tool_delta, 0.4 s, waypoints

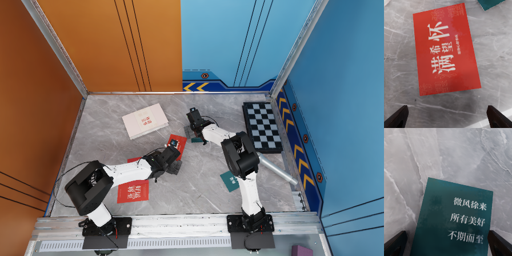R 47 970 603, -4 82 57, 96 -13 26, 93. L -95 955 411, 13 83 55, 91 11 -39, 94. Camera 991, 2 85 53, 100 -2 0

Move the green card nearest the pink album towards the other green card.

R492502506501500499501 L500500499500501500501
